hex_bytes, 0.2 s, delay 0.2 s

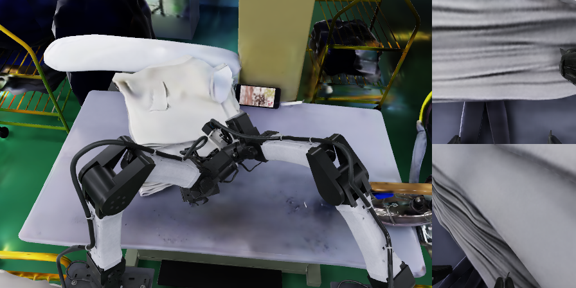R -45 897 679, -77 62 12, 46 41 79, 0. L -68 924 613, -15 84 53, 95 -2 30, 62. Camera 948, -1 76 65, 100 1 0

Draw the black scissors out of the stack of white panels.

7FF7C37F98137F680AFFF8A885970E7B881D7D5541
